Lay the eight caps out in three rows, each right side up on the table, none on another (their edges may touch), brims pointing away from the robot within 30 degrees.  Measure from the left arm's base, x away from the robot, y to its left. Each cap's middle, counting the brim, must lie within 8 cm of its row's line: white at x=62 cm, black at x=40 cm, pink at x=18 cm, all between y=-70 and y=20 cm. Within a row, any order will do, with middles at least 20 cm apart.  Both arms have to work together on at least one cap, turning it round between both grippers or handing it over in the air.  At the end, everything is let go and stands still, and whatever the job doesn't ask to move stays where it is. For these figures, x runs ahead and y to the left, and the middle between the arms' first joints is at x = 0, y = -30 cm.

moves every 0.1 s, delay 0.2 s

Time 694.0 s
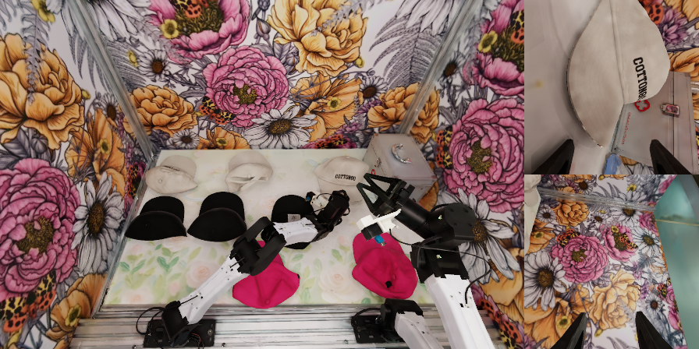C550 R556622348426483565505402480047 L573709396549534580520406528070

L500499500
L500502501
L500504500
L501507502
L502509503
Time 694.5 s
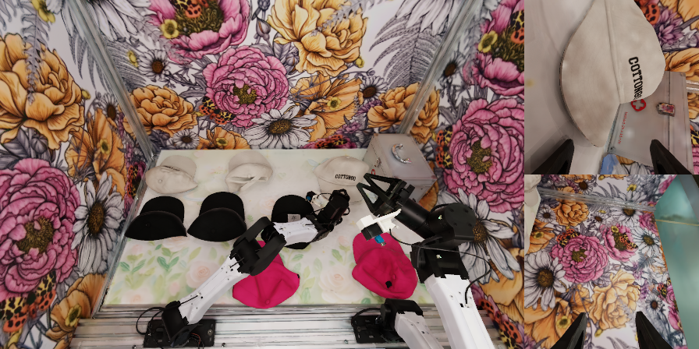C550 R556622348426483565505402480048 L573708396549532581519405526070

L502509503
L501512502
L499518501
L498521500
L498521500
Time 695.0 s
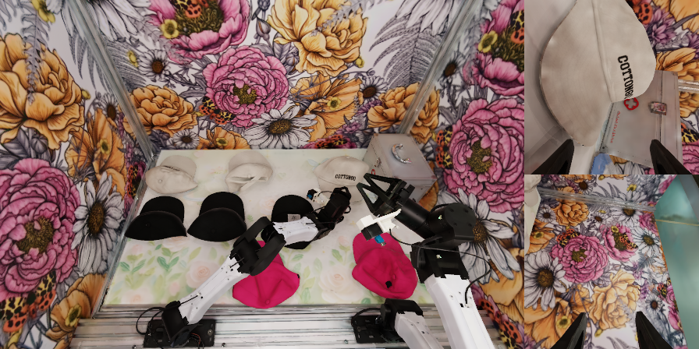C550 R556622348426483565505402480048 L574705397550530581517405525070

L498520500
L498519500
L498513500
L499505500
L499504500
